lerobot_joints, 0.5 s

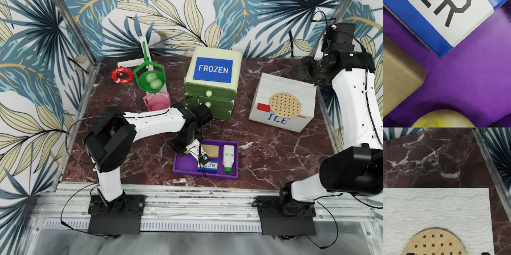R joints -6 85 91 -56 7 9, 388 -369 287, 60 -19 -77, -30 -95 -1, 50. L joints -49 107 71 -52 -1 88, 218 50 38, 0 1 -100, -66 75 0, 67. Camera -127 11 844, 48 3 -88, 1 -100 -2
{"right_j1.pos": -6.3, "right_j2.pos": 84.8, "right_j3.pos": 90.9, "right_j4.pos": -56.1, "right_j5.pos": 6.5, "right_j6.pos": 8.9, "right_grip.pos": 56, "left_j1.pos": -49.4, "left_j2.pos": 107.5, "left_j3.pos": 71.0, "left_j4.pos": -52.5, "left_j5.pos": -1.5, "left_j6.pos": 88.4, "left_grip.pos": 75}

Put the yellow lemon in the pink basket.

{"right_j1.pos": -6.3, "right_j2.pos": 84.8, "right_j3.pos": 90.9, "right_j4.pos": -56.1, "right_j5.pos": 6.5, "right_j6.pos": 8.9, "right_grip.pos": 56, "left_j1.pos": -49.3, "left_j2.pos": 107.4, "left_j3.pos": 70.7, "left_j4.pos": -51.6, "left_j5.pos": -1.6, "left_j6.pos": 88.4, "left_grip.pos": 76}
